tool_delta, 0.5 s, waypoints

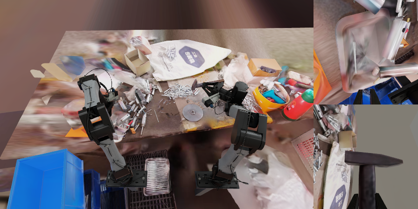R 242 726 600, -79 5 61, -3 -100 5, 21. L -287 814 475, 17 98 -13, 87 -21 -44, 12. Camera 946, -2 83 55, 100 3 0

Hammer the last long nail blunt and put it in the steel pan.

R500500500499501499479 L595614501513508446510
